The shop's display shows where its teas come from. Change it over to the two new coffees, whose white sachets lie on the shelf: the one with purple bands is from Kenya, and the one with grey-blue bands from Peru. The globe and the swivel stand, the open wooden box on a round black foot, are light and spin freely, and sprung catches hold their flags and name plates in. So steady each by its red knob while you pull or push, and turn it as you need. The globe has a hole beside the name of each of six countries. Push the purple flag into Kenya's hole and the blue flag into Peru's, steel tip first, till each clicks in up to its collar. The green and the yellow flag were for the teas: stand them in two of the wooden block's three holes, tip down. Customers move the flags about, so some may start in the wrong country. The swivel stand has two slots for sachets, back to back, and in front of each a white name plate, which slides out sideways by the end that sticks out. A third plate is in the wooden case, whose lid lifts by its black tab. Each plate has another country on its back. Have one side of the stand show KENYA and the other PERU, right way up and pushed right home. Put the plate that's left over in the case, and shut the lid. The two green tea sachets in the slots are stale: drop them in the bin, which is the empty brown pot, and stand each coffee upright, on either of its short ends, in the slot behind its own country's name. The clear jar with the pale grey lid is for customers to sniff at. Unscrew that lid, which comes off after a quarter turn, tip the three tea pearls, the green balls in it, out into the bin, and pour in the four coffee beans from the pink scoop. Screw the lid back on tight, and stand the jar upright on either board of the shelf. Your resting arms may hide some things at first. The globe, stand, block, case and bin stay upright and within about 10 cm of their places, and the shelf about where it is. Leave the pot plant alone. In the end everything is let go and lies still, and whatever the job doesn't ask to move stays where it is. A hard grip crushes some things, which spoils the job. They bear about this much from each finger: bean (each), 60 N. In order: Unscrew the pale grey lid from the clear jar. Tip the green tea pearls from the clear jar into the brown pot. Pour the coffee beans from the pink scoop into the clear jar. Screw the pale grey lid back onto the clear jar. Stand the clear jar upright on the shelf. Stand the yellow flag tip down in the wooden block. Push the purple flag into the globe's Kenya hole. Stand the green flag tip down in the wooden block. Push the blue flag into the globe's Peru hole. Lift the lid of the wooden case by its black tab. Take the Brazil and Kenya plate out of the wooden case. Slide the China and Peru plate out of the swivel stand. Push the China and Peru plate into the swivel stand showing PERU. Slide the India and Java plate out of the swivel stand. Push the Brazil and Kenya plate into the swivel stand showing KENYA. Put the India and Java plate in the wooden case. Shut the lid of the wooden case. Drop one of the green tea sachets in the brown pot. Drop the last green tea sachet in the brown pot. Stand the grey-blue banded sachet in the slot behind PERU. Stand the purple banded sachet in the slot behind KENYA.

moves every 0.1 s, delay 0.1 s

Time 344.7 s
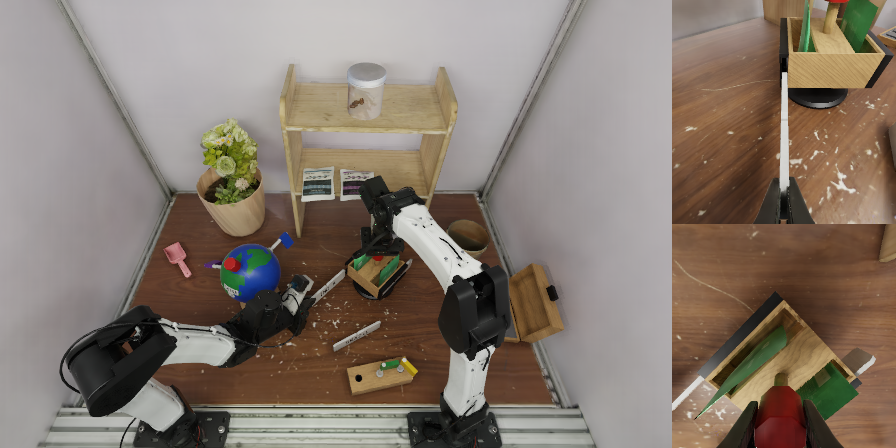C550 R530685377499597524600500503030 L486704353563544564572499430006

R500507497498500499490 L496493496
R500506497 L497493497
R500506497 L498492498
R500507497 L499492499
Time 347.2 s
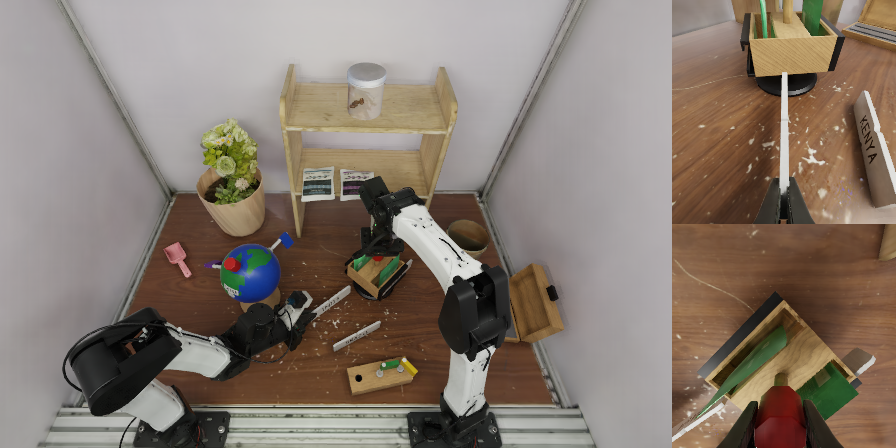C550 R530685377499597524600500503030 L487707344573540555561500420006

R501505499 L508512489501508500494
R501505499 L505512493500505500494
R500505499 L504512496500504500494
R500505499 L503511497500503500494
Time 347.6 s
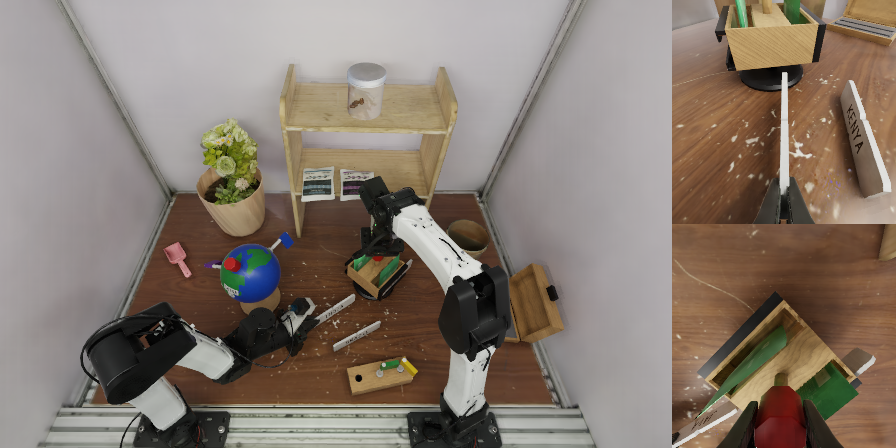C550 R530685377499597524600500503030 L489710341576541551556500417006

R501505499 L502510497
R501505499 L501510497499503501494
R501505499 L501511496499503501494
R500505499 L502509497499503501494
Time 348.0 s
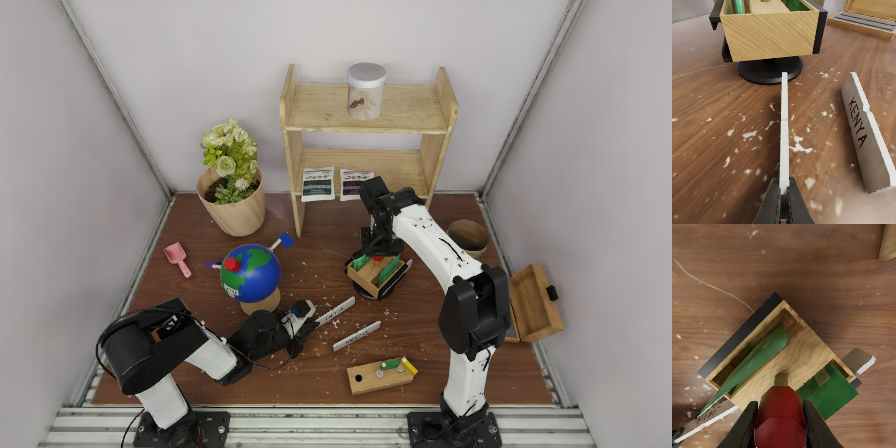C550 R530685377499597524600500503030 L489712341576541551556500417006

R500505499 L501508497
R500505499 L501506497
R500505499 L501505497
R500505499 L501505497
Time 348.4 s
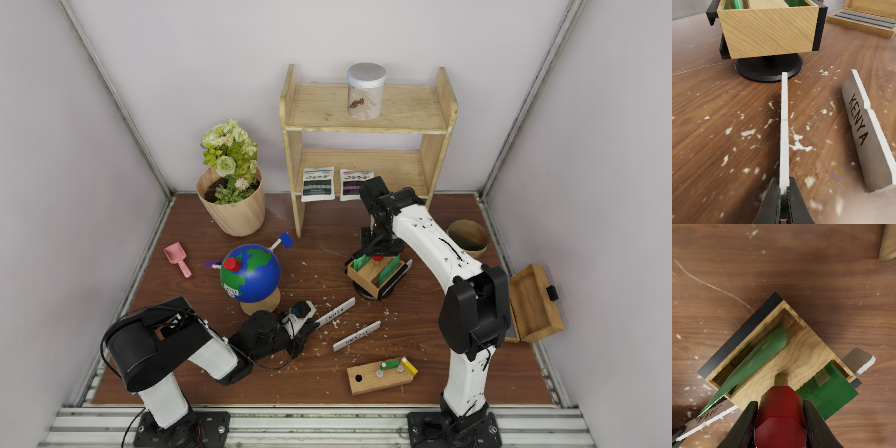C550 R530685377499597524600500503030 L489713341576541550556499417006

R501505499 L501505497
R500505499 L501505497
R500505499 L501503498
R500505499 L501502499
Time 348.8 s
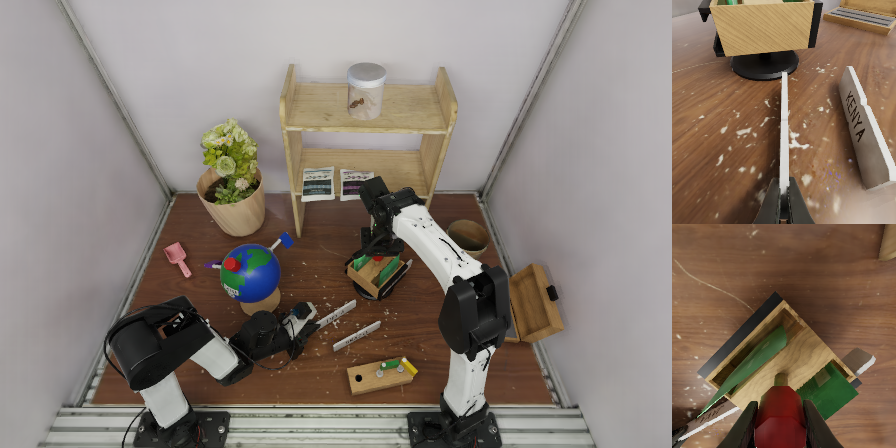C550 R530685377499597524600500503030 L489714340577542549554499416006

R501505499
R500505499
R500505499
R500505499
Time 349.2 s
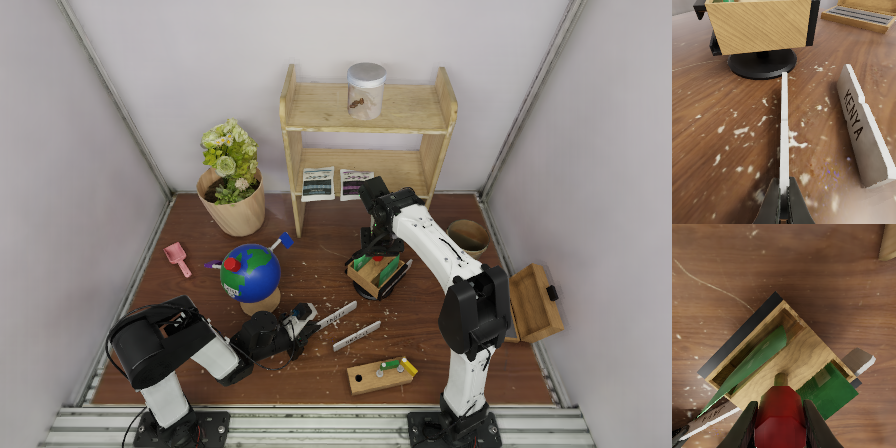C550 R530685377499597524600500503030 L490714340577542548553499415006

R501505499
R500505499 L500500500500499500534
R500505499 L500500501500499500534
R501505499 L499500501500499500525
R500505499 L498501501
R500505499
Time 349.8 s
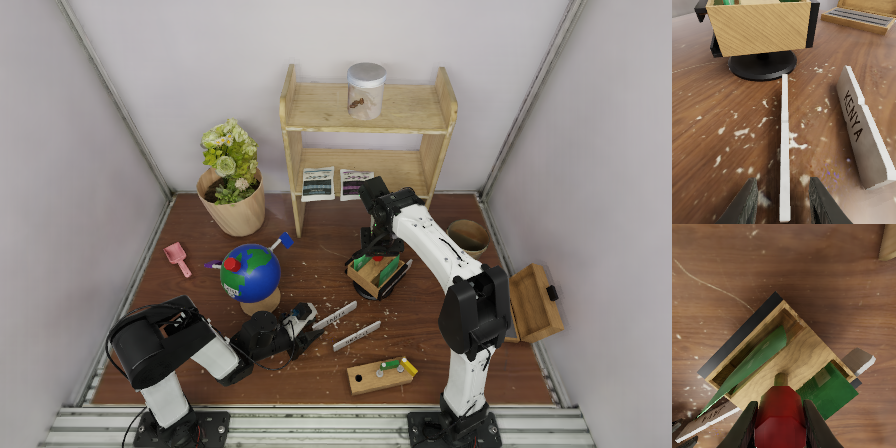C550 R530685377499597524600500503030 L490714340577541548553500415039

R500505499
R500505499
R501505499 L494501499499499501500
R501505499 L490501496
R500505499 L484496491498500502500
R500505499 L479489489
R500505499 L482485492501500500500
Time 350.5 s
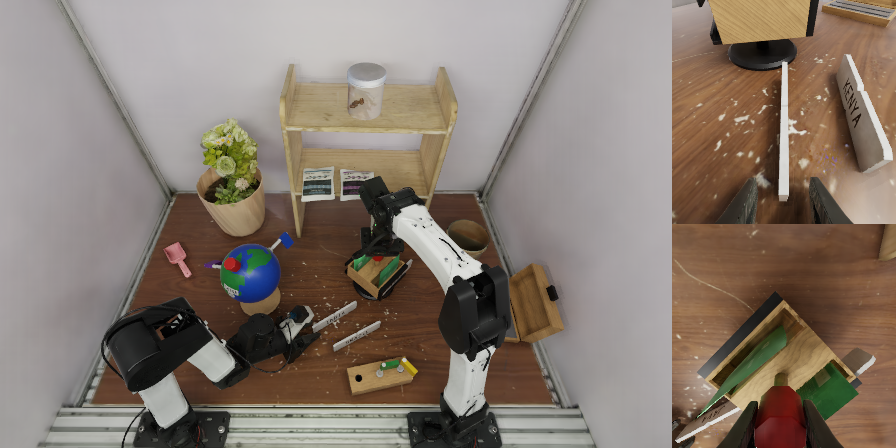C550 R530685377499597524600500503030 L486715338576543548554499416039

R500505499 L486491492
R501505499 L491495491502501502500
R500505499 L493491490504501503500
R500505499 L506479479508503500500
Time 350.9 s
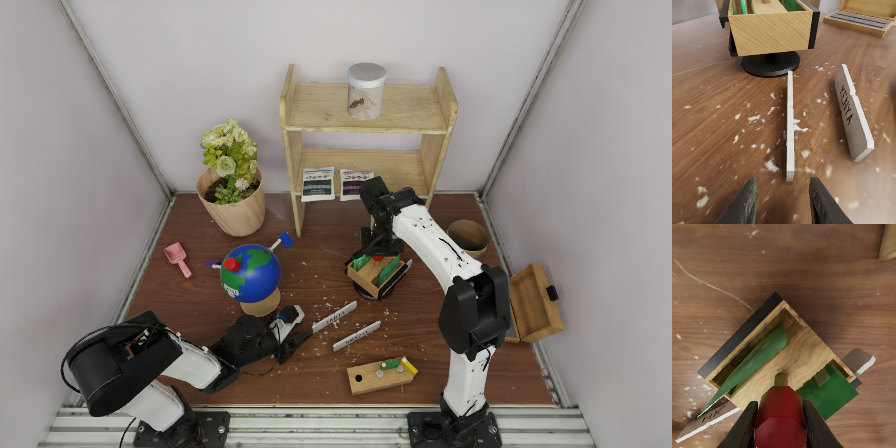C550 R530685377499597524600500503030 L482710336576541550555501416039

R501505499 L518470470510506497500
R500505499 L524486469504506498500
R500505499 L519504479498502501500
R500505499 L514515489494498503500
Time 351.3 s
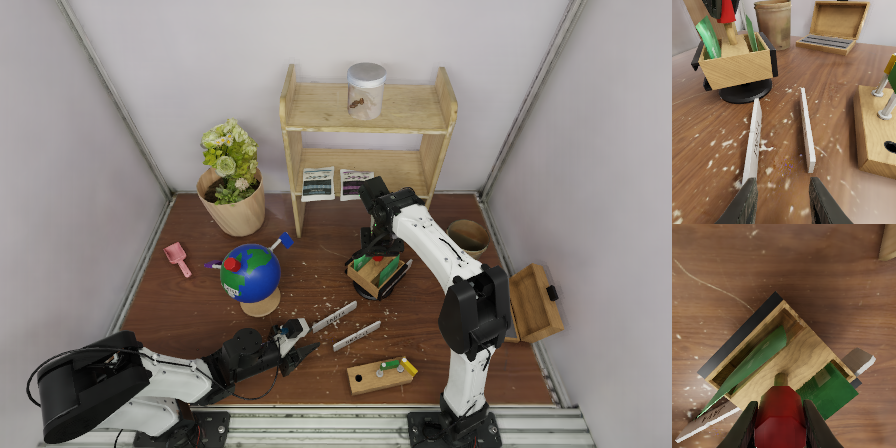C550 R530685377499597524600500503030 L489703326582534546547506412039

R500505499 L514510495494497501500
R501505499 L516500498496498497500
R501505499 L514496501498498496500
R500505499 L512497501498498497500
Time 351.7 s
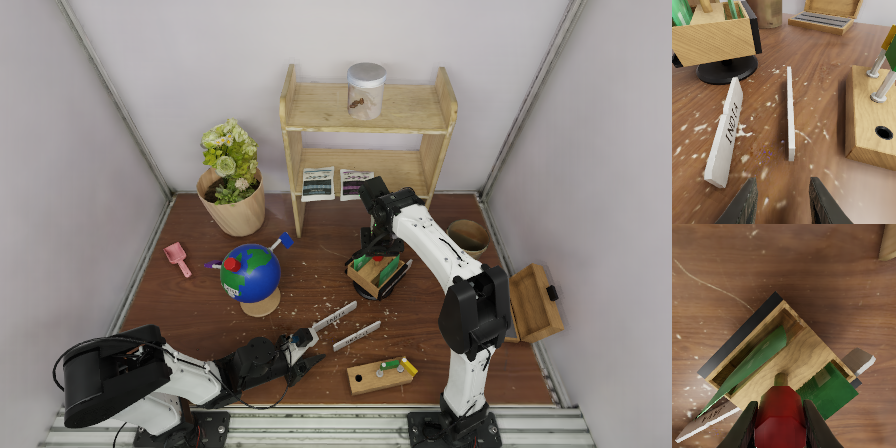C550 R530685377499597524600500503030 L492709322580541544547503412039

R500505499 L512496502
R500505499 L512496502499499498500
R500505499 L512497502
R500505499 L511498501499500499500
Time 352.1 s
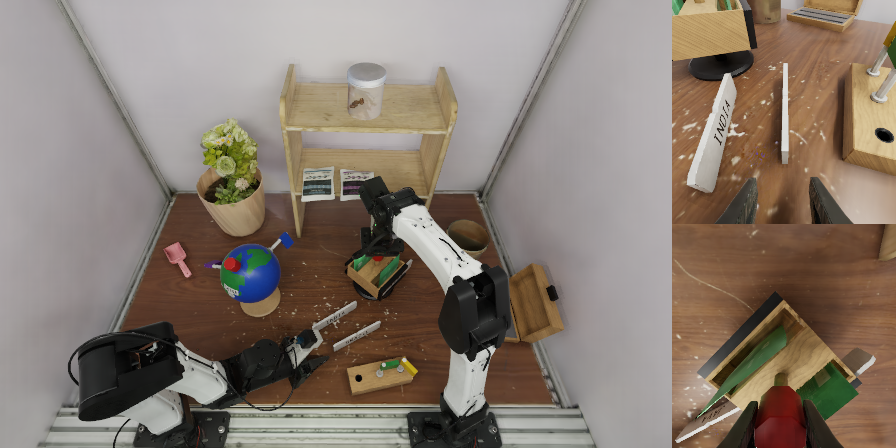C550 R530685377499597524600500503030 L494711322580542543547501412039

R501505499 L510499501
R500505499 L508497502
R500505499 L507496502
R500505499 L506494502
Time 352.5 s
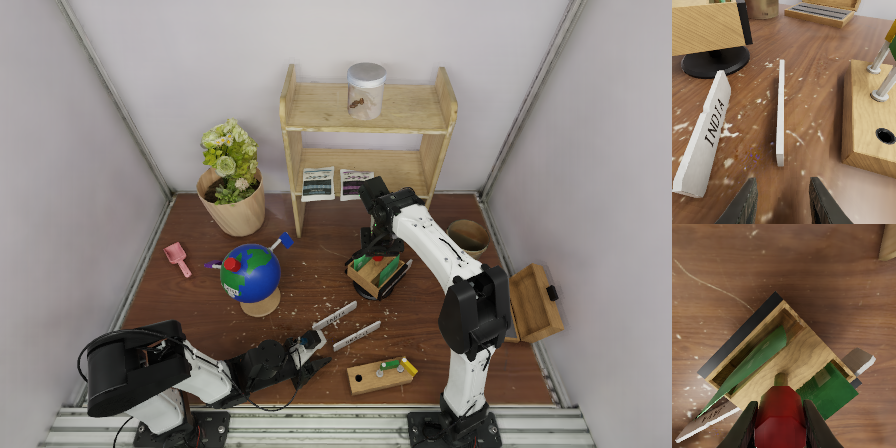C550 R530685377499597524600500503030 L495712321579544542547501412039

R500505499 L506493502
R500505499 L506493502
R500505499 L506493502
R500505499 L505494502
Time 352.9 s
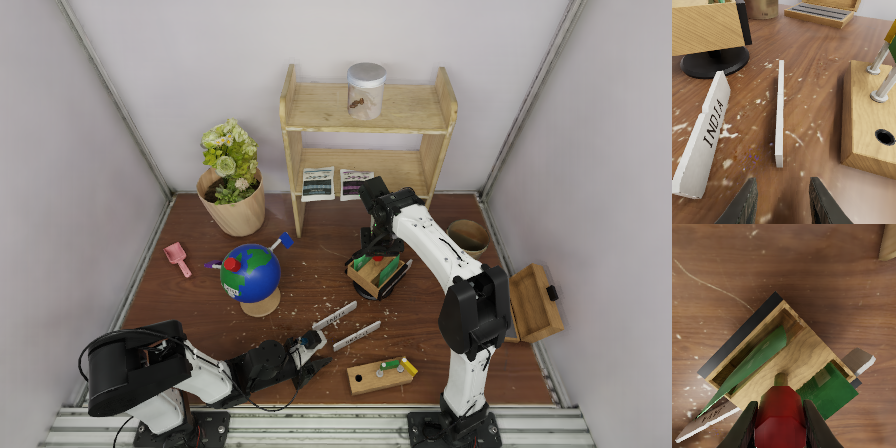C550 R530685377499597524600500503030 L496712322580543542547501412039

R500505499 L503496502
R500505499 L501498501
R500505499
R500505499
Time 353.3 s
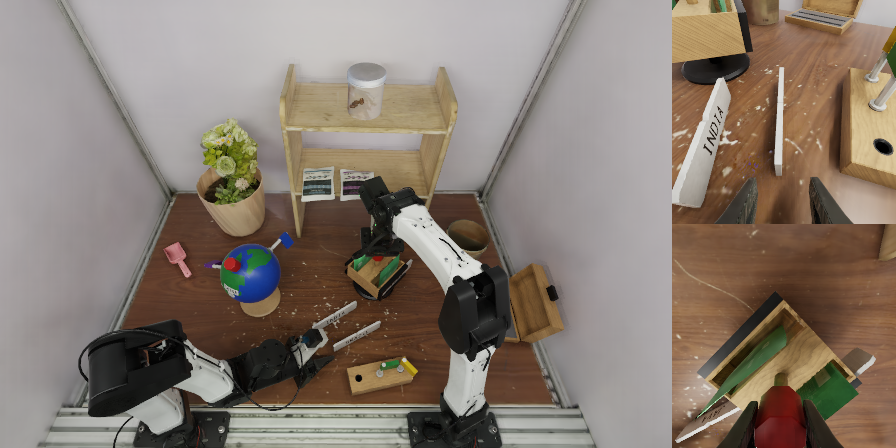C550 R530685377499597524600500503030 L497711322580542543547500412039

R501505499
R500505499
R500505499 L504501504
R500505499 L508502508500501500500
R500505499 L513506511
R500505499 L516511513
R500505499 L514512510
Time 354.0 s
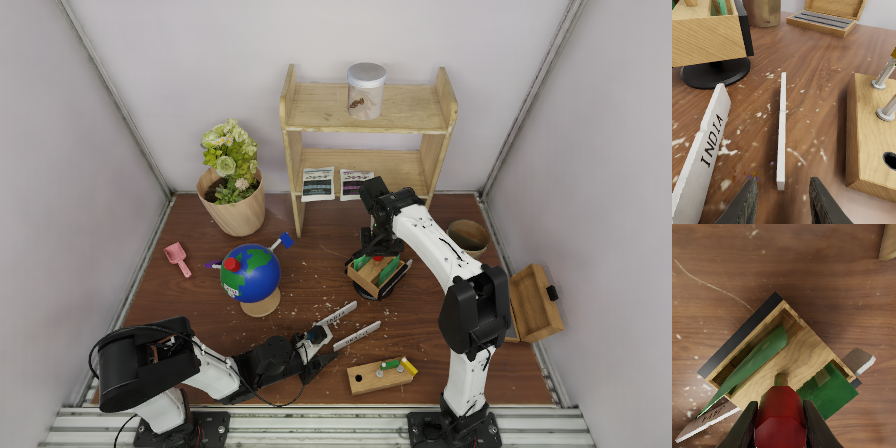C550 R530685377499597524600500503030 L500711325580542543548500412039

R501505499 L512510508
R500505499 L507504504
R500505499 L504501501
R500505499
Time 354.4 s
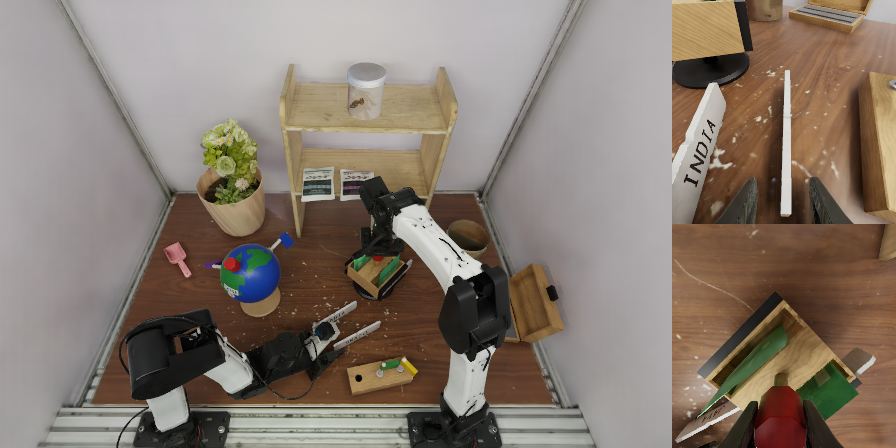C550 R530685377499597524600500503030 L503714327579542543548499412039

R500505499
R500505499 L500502499
R501505499 L500503499
R500505499 L500503499
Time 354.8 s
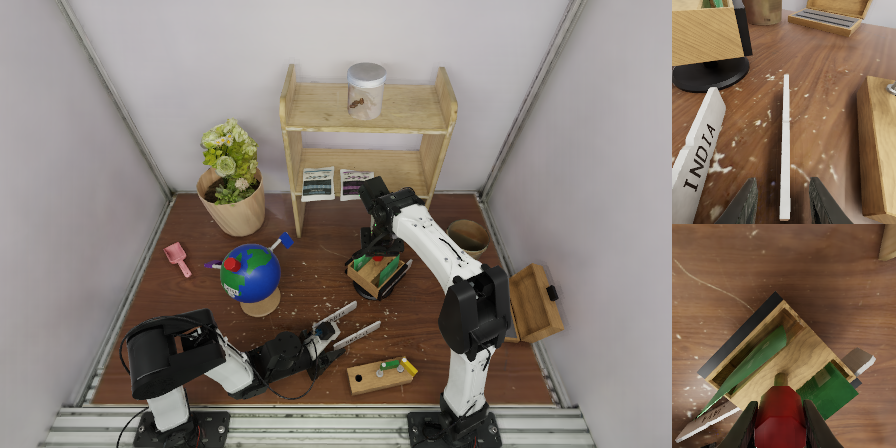C550 R530685377499597524600500503030 L504714327580541543548499412039

R500505499 L499502499
R500505499 L500501499500501501460
R500505499 L500500500500500501460
R500505499 L499500500500500501482
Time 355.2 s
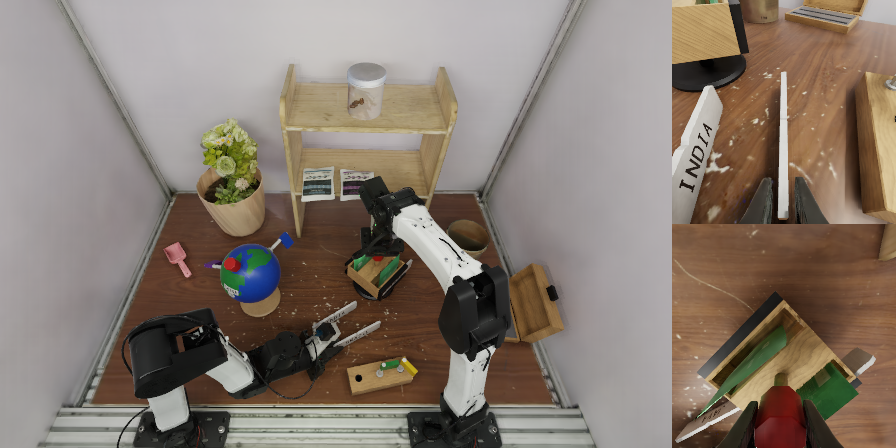C550 R530685377499597524600500503030 L504714327581542542546500411012

R500505499 L499500500500500501495
R500505499 L499500500500500501495
R500505499 L499500500500500501495
R500505499 L498498499498500502495
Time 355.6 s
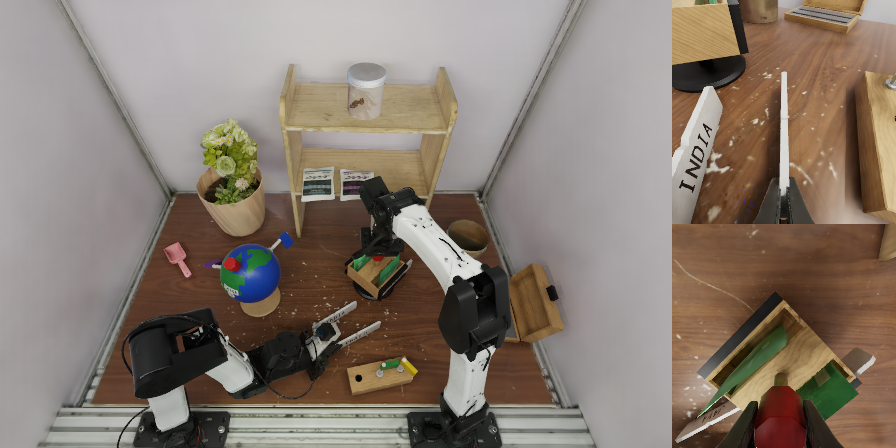C550 R530685377499597524600500503030 L504714327581542542546500411006

R500505499 L496496498497500504495
R500505499 L494485500498499504495
R500505499 L494475502499499502495
R500505499 L484466514500495498495
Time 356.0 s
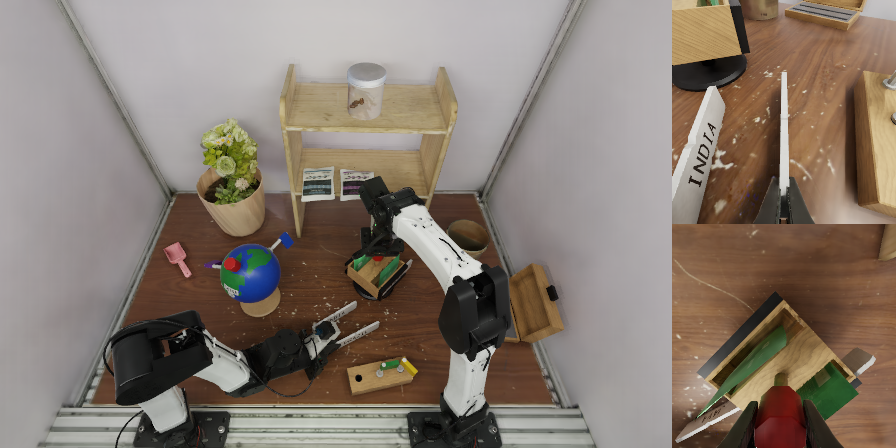C550 R530685377499597524600500503030 L503712327579545542546500411006

R500505499 L474464525501491496494
R500505499 L468473532501488497495
R500505499 L469484531501488499495
R500505499 L473494526500489501494
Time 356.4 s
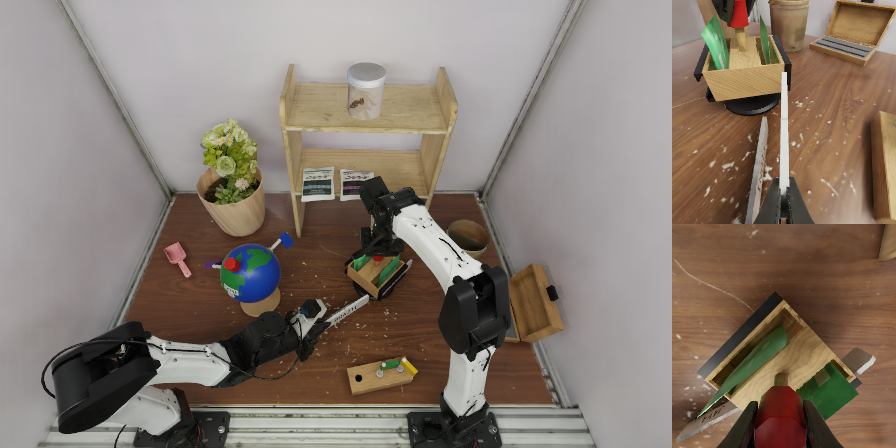C550 R530685377499597524600500503030 L495698336577538552556500417006

R500505499 L481499517499493501494
R500505499 L486502515499493501494
R500505499 L490504515499493501494
R500505499 L491505516499493501494
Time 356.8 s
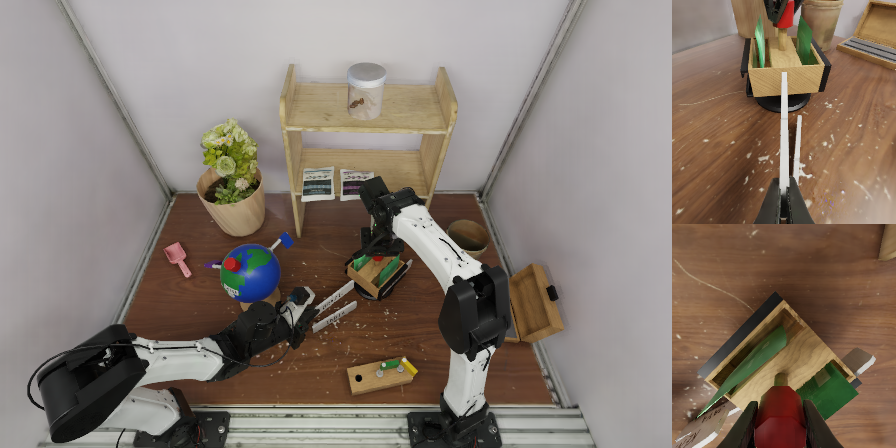C550 R530685377499597524600500503030 L489698343571539558563500423006

R500505499 L492505517500493501494
R500505499 L494504516500493500494
R501505499 L495501515500494499494
R500505499 L498497512501495498494
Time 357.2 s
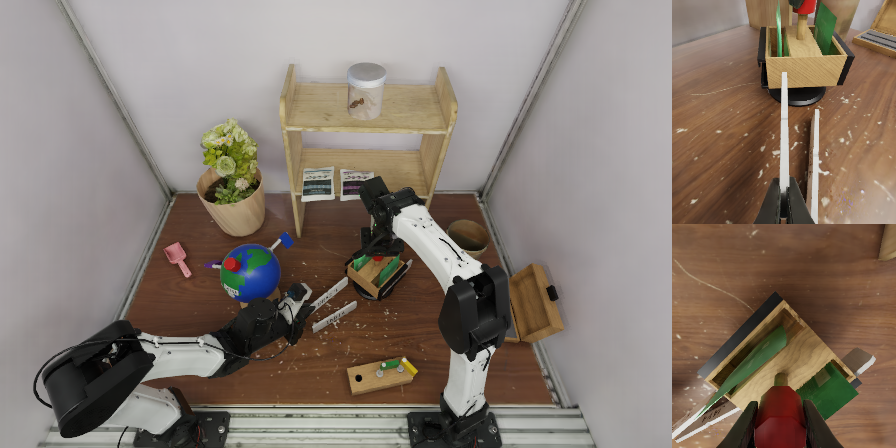C550 R530685377499597524600500503030 L486701346567543561567500426006

R500505499 L499496512501495498494
R500506499 L500498511501496499494
R500505499 L498500512501495499494
R500505499 L497501512501495499494
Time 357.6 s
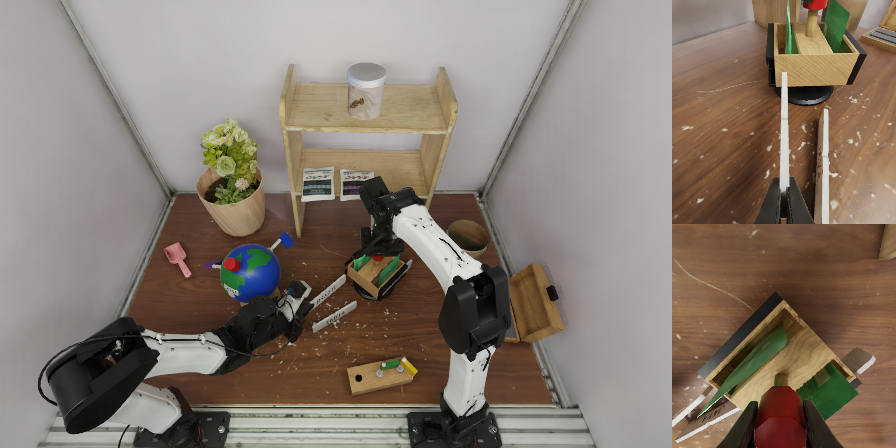C550 R530685377499597524600500503030 L485701348565543562569501427006

R500505499 L499499509501496498494
R500505499 L501495508502497498494
R500505499 L502493507502497497494
R500505499 L502492507502497497494
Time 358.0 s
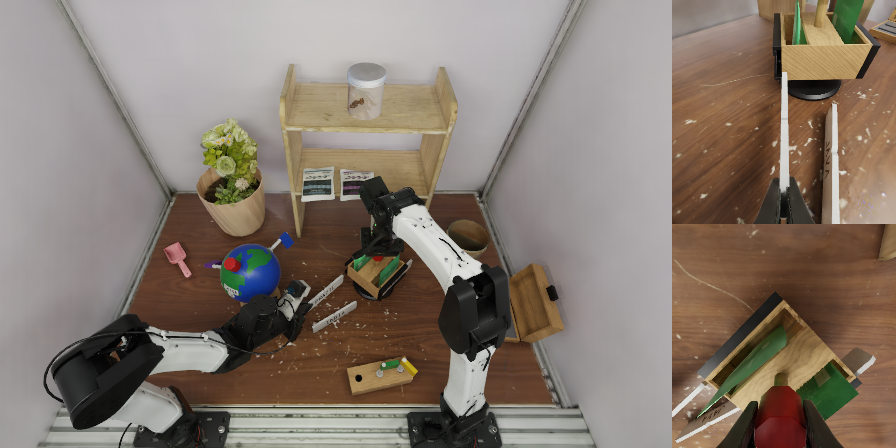C550 R530685377500597524600500503030 L484703349563545563570501429006

R500505499 L502493506502497497494
R500505499 L502493506502497497494
R500505499 L501494505502498497494
R500505499 L501496503
R501505499 L501497502
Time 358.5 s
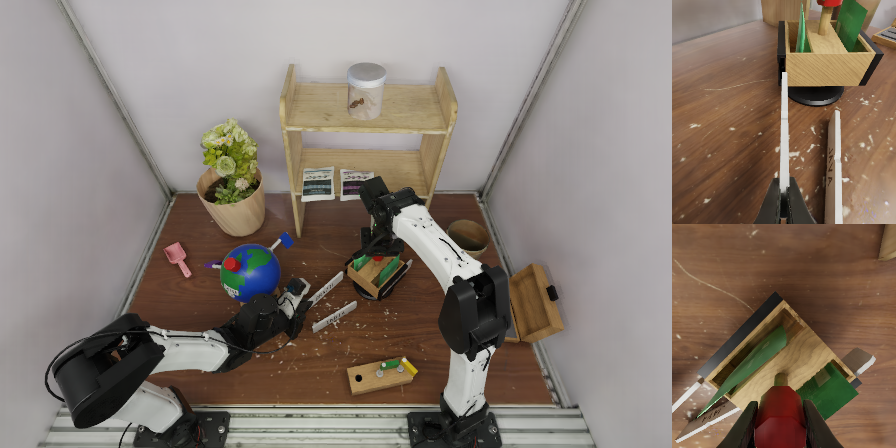C550 R530685377500597524600500503030 L485702351563543565571501430006

R500505499
R500505499
R500505499
R500505499
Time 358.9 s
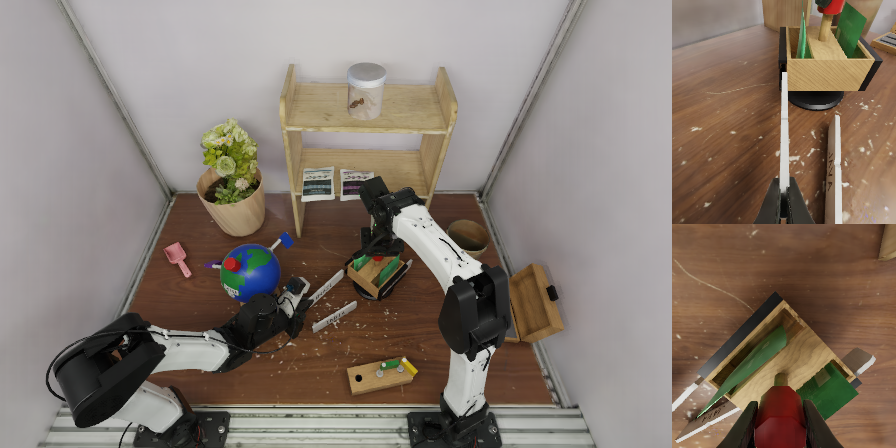C550 R530685377500597524600500503030 L485701351563542565572500430006

R500505499
R500505499 L501501501
R500505499 L501501503
R500505499 L502501504
R500505499 L503500504
R500505499 L503499502
R500505499 L502499501
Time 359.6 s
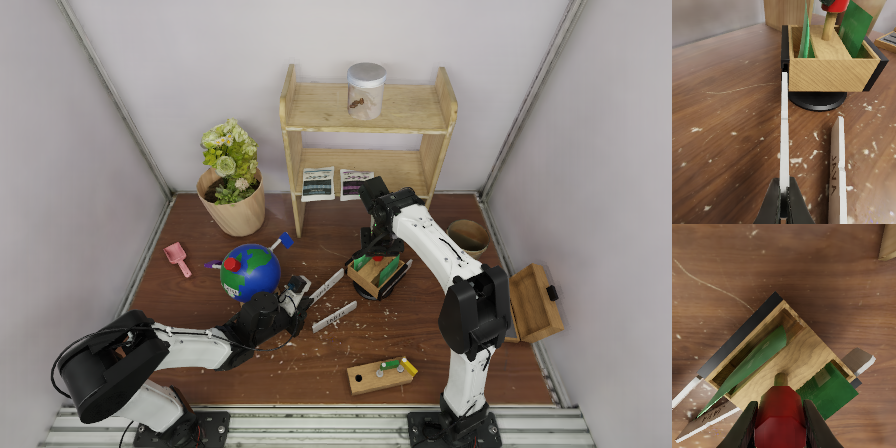C550 R530685377500597524600500503030 L485702352563542565572500431006

R500505499
R500505499
R500505499
R500505499
R500505499
R500505499
R500505499
R500505499
R500505499
R500505499
R500505499
R500505499 L502500498
R500505499 L504499497
R500505499 L505499498
R500505499 L504500499
R500505499 L503501499
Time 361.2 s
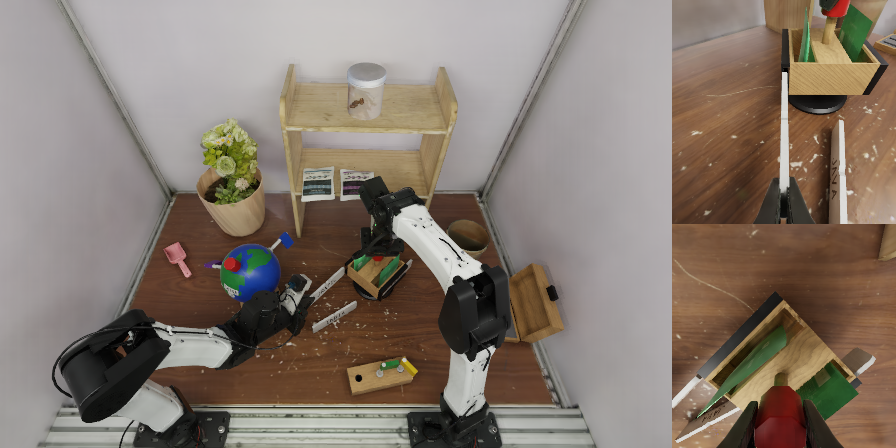C550 R530685377500597524600500503030 L486701353563542566572500431006

R500505499 L502502498
R500505499 L502501498
R500505499 L502501498
R500505499 L501501498
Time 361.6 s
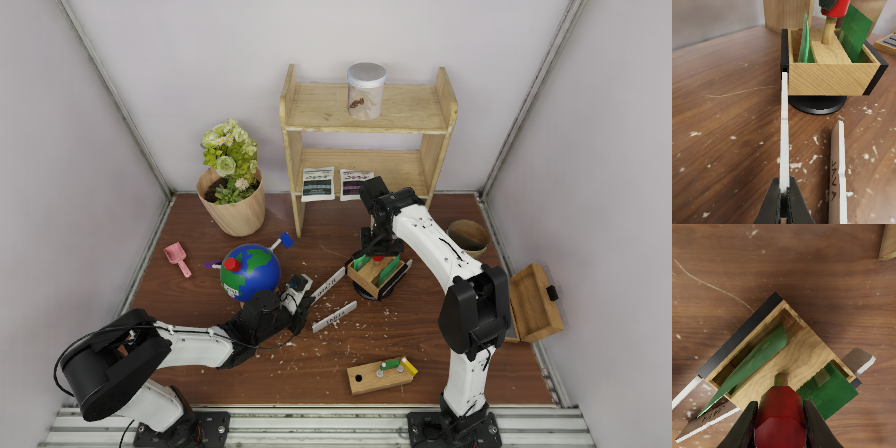C550 R530685377500597524600500503030 L486701353563542565572500431006

R500505499
R500505499
R500505499
R500505499
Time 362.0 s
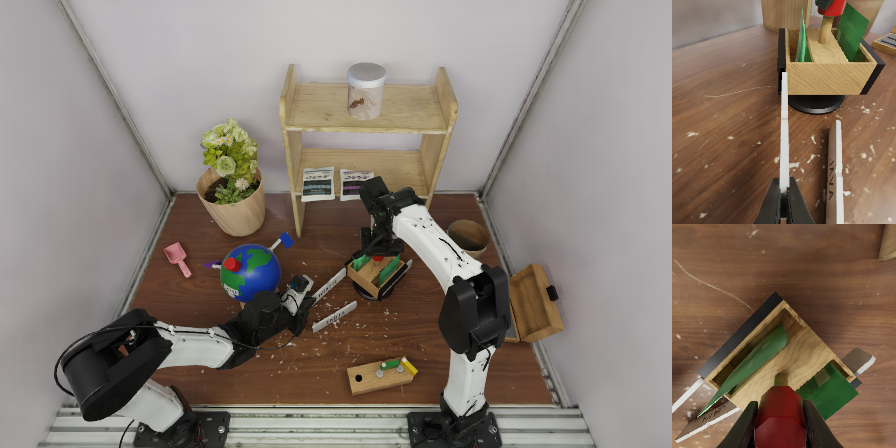C550 R530685377500597524600500503030 L487701353563542565572500430006

R500505499
R500505499
R500505499
R500505499
R500505499 L499501501
R500505499 L498501503
R500505499 L499501504
R500505499 L501501503
R500505499 L501500503
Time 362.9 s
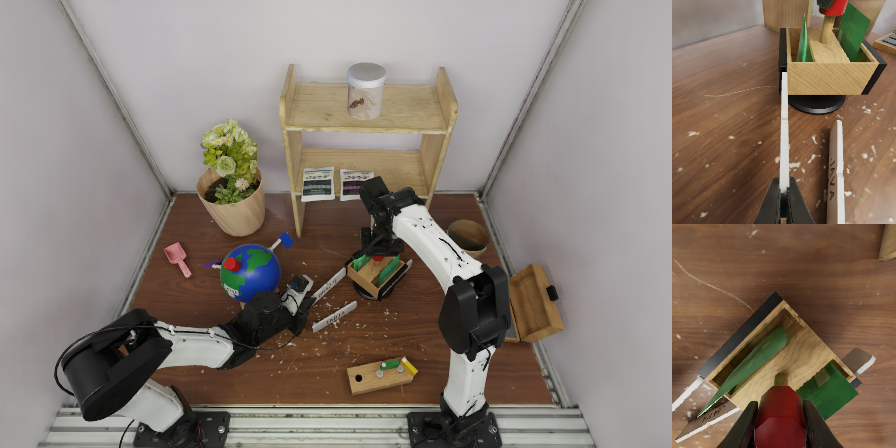C550 R530685377500597524600500503030 L487701353563542565572500431006

R500505499 L500500503
R500505499 L500500502
R500505499
R500505499 L499500502
R500505499
R500505499
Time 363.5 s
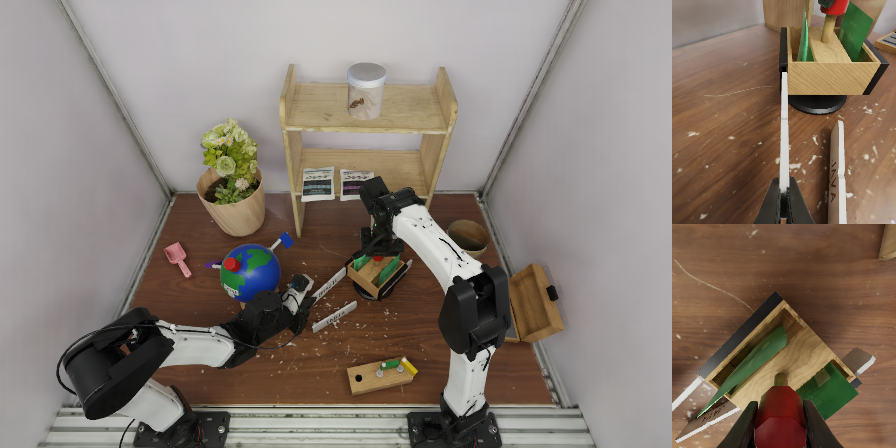C550 R530685377500597524600500503030 L487702353563542566572500431006

R500505499
R500505499
R500505499
R500505499
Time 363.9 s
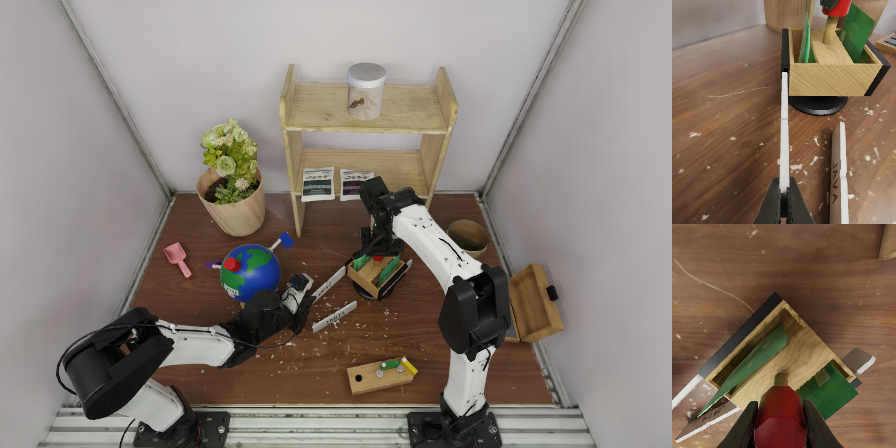C550 R530685377500597524600500503030 L487701354563542566572500431006

R500505499
R500505499
R500505499 L502500501
R500505499 L503501503
R500505499 L504501504
R500505499 L504500504
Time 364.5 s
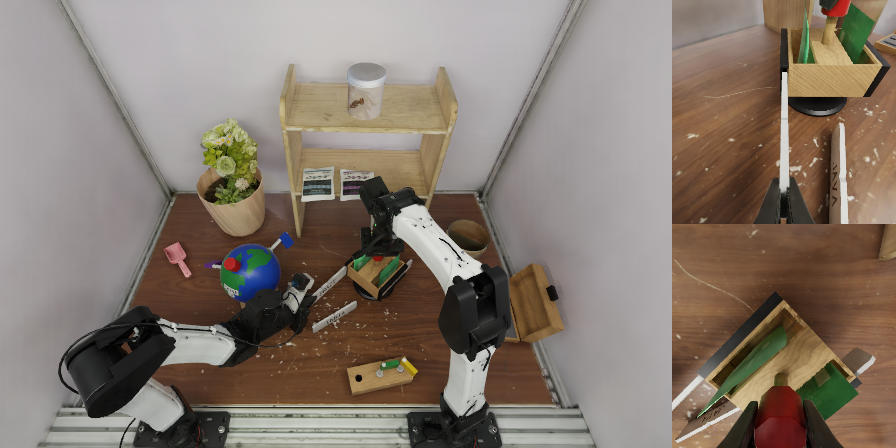C550 R530685377500597524600500503030 L487702354563542565572500431006

R500505499 L504499504
R500505499 L505498505
R500505499 L503500503
R500505499 L502500501
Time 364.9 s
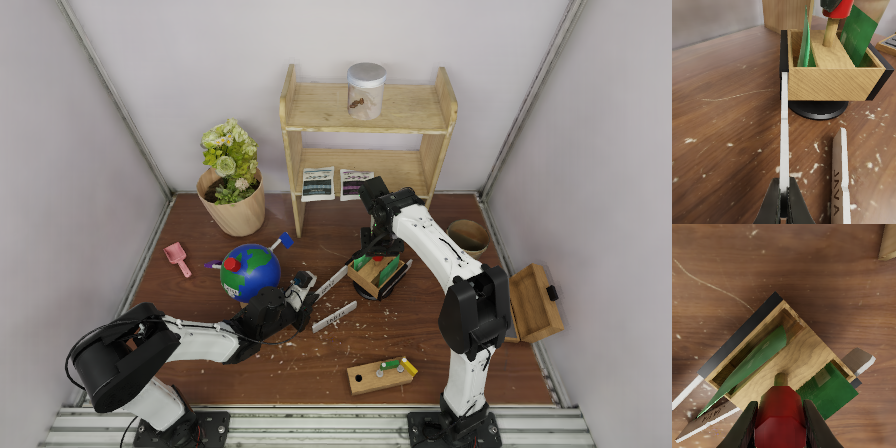C550 R530685377500597524600500503030 L489702355563542565572500431006

R500505499
R500505499
R500505499
R500505499
R500505499
R500505499
R500505499
R500505499
R500505499
R500505499
R500505499
R503515490493500498490 L501500499
R505525482488500497490 L503500497501501499494
R507535475484500495490 L503501498
R509545469479499493490 L502502498
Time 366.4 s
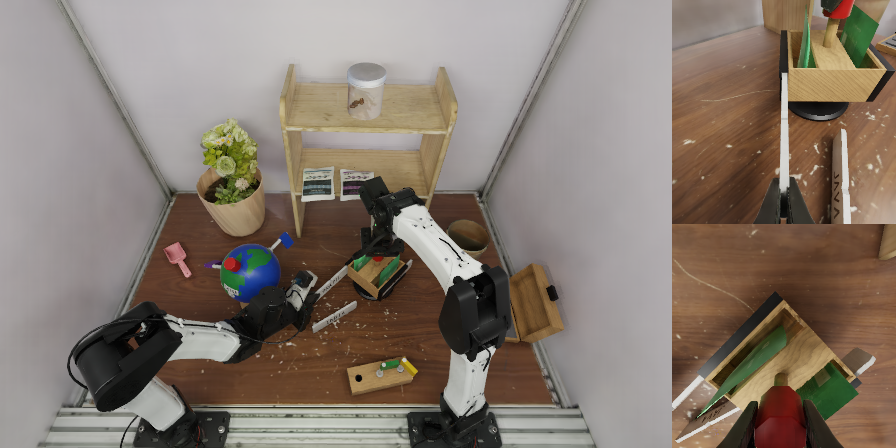C550 R530685377500597524600500503030 L489702356563542565572500430006

R509543470479499493490 L504502502
R508542471479499494490 L506502504
R508542471479499494490 L509502509499500500494
R508542471479499494490 L510501512
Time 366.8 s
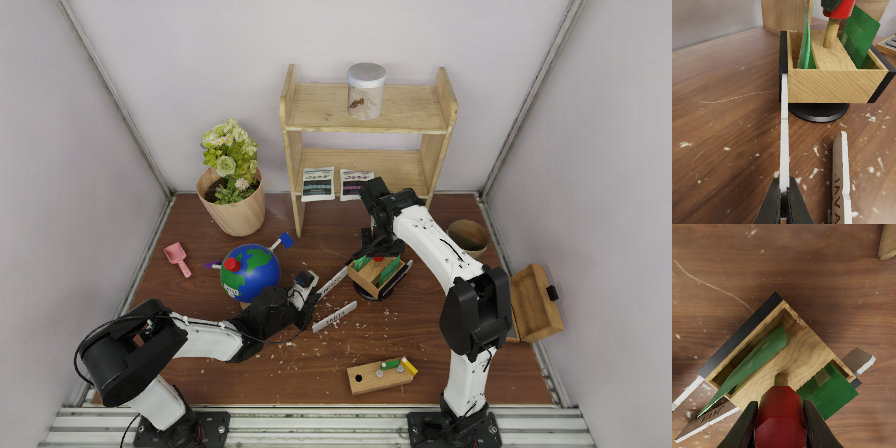C550 R530685377500597525600500502030 L490702357563541565572500430006

R507542470479499494490 L510500512499499500494
R507542470479499494490 L510500510
R504542468478498495490 L509497509501500499494
R502541467478498496490 L508494509
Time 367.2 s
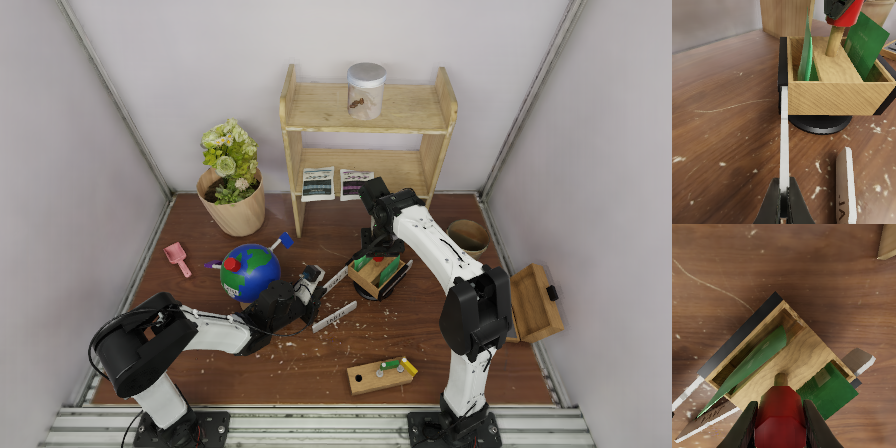C550 R530685377500597525600500502030 L494702360563541565572500430006

R500540465477497497490 L507491507502500497494
R498539464477496498490 L507488506503500496494
R496538463477496499490 L507486507504500496494
R494537462477496500490 L508483508505500495494
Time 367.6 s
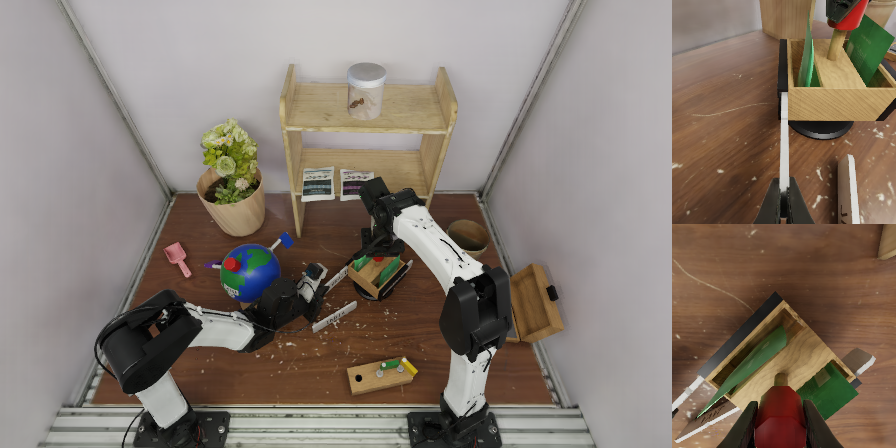C550 R530685377500597525600500502030 L495702361563541565572500430006

R495537463477496500490 L510483510505500495494
R495536463477495499490 L512482512505500495494
R495536463477495499490 L515482515505500495494
R495536463477495499490 L516483517504500495494
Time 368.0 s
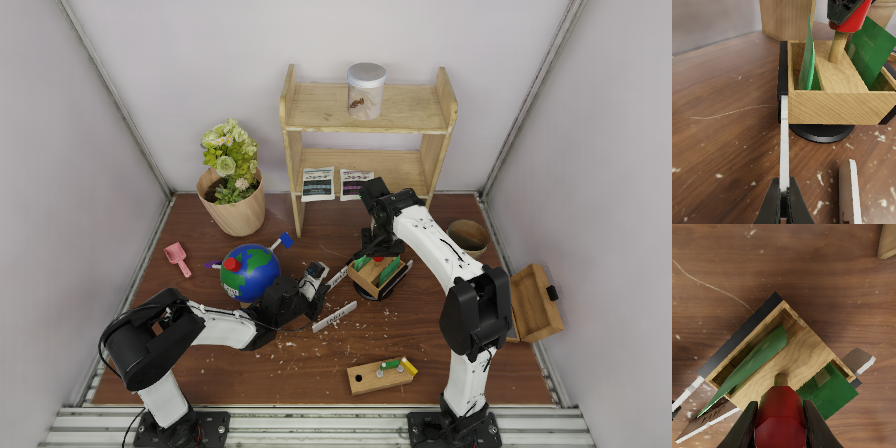C550 R531685377500597525600500502030 L496702363563541566572500430006

R495536463477495499490 L518483519504500495494
R495536463477495499490 L520483519504500495494
R495536463477495499490 L521484520504500495494
R495537463477495499490 L521484520504500495494
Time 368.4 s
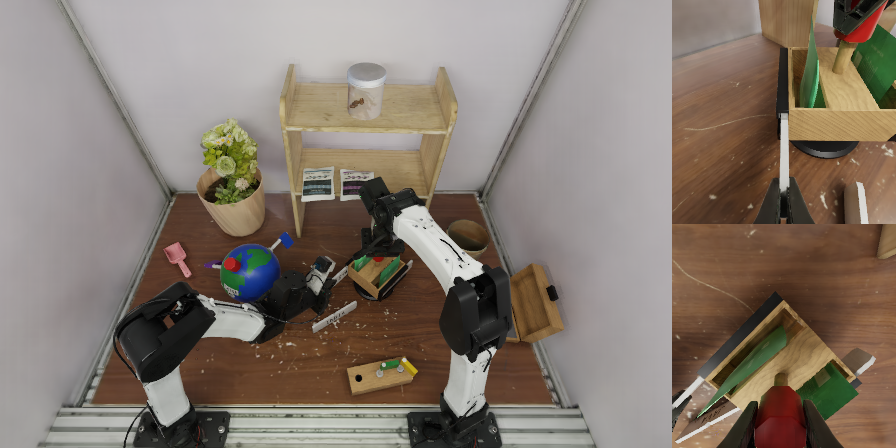C550 R531685377500597525600500502030 L501702367563541566572500431006

R494536463477495500490 L521482521504500495494
R493536463477495500490 L521481520505500494494
R493535463478494500490 L519478519505500494494
R492534463478494501490 L518476517506500493494
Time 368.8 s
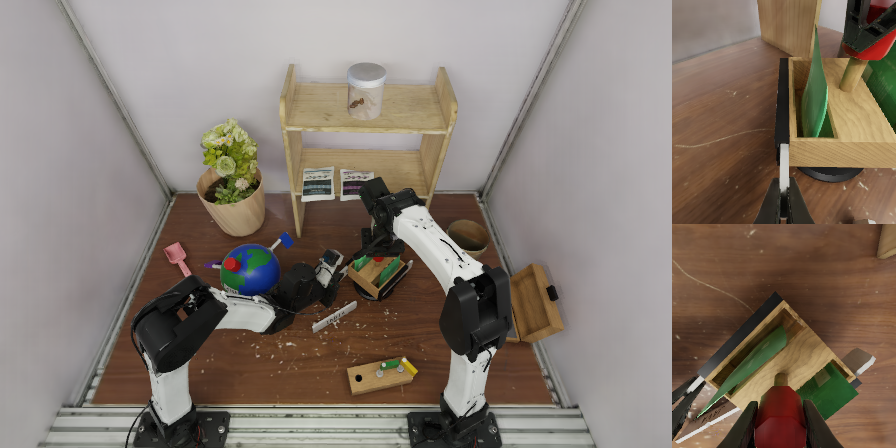C550 R531685377500597525600500502030 L505702372563541566572500431006

R492534463478494501490 L513476513506500493494
R492534463478494501490 L510477510506500493494
R495529472482495500490 L506484506504500496494
R497526479486496499490 L505491504502500497494
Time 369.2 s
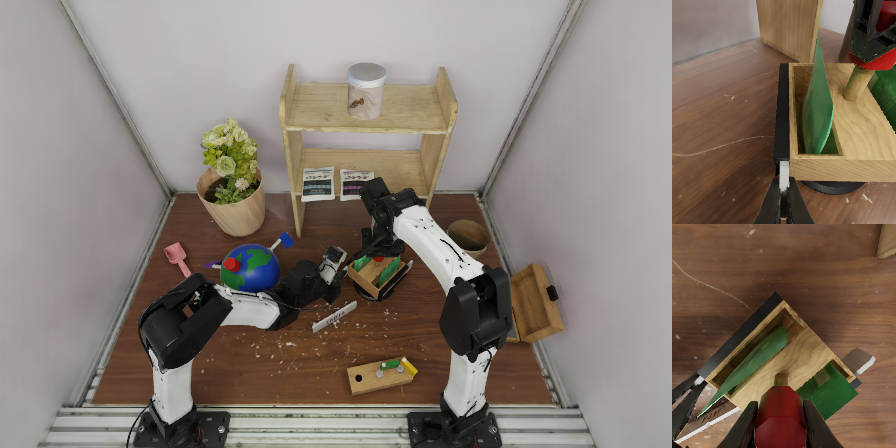C550 R531685377500597525600500502030 L507702374563541566572500431006

R499523484489497499490 L503495502500500499494
R499523484489497499490 L503496502
R499519487491497499490 L502497502
R499516490492498499490 L502498502
R499514492493498499490 L501499502499500500494
R500513494494498499490 L502500501
R501511495495499499490 L502501501
R501509497496499499490 L501502500
R501507499498499499490 L501503500
R501507499 L501503500
R501507499 L501503500
R501507499 L501503500
R501507499 L501503500
R501507499 L501503500
R501507499 L501503501
R501507499 L500503501
R501507499 L501502501
R501507499 L501502500
R501507499 L501502500
R501507499 L501502500
R501507499 L501502500
R501507499 L501502500
R501507499 L500502500
R501507499 L500502500499500501520
R501507499 L501502500499500501520
R501507499 L500502500499500501516
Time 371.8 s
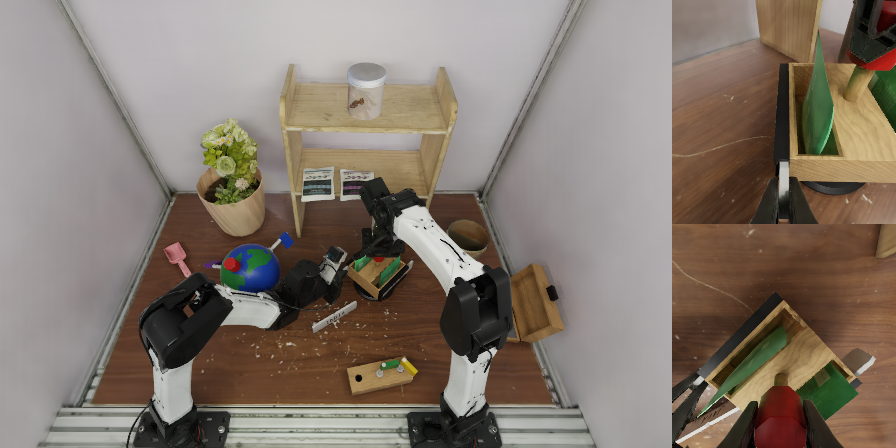C550 R531685377500597525600500501030 L508702374564541566572500430016

R501507499 L498503498
R501507500 L497503498
R501507500 L497503497
R501507500 L494501494
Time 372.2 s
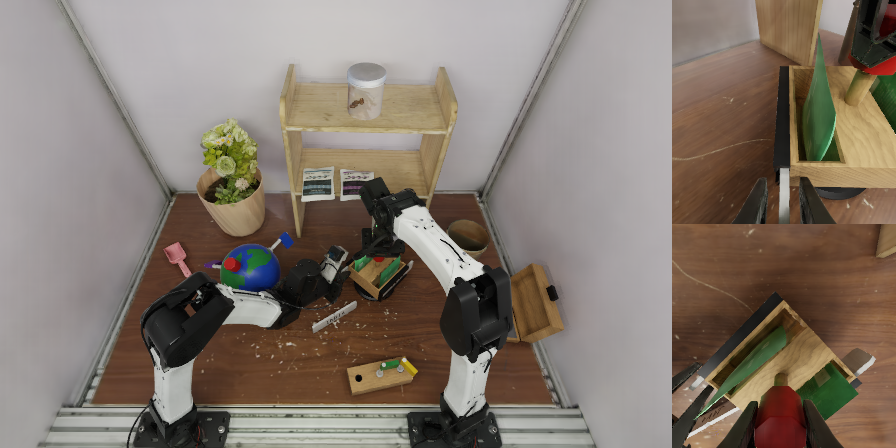C550 R531685376500597525600500501030 L508702375564540566572500430024

R501507500 L490498490
R501507500 L483492481
R501507500 L478484474500501500500
R501507500 L481478477
